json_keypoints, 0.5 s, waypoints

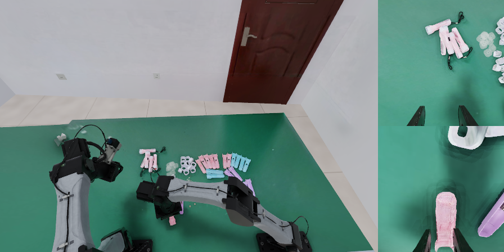R 122 143 22, -5 -1 -100, 26 -97 0, 26. L 254 348 198, 52 -20 -83, -35 -94 0, 39. Camera -93 70 807, 68 -3 -73, -5 -100 0
{"right": {"points": [128.2, 144.4, 142.3, 116.3, 165.3, 22.5, 128.2, 120.5, 22.5]}, "left": {"points": [191.3, 371.2, 297.6, 244.0, 320.0, 198.2, 264.6, 375.0, 198.2]}}

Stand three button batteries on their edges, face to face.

{"right": {"points": [104.8, 93.1, 173.5, 134.0, 127.9, 61.1, 147.4, 95.3, 60.0]}, "left": {"points": [191.3, 371.3, 297.5, 243.8, 319.4, 198.2, 264.8, 375.6, 198.1]}}
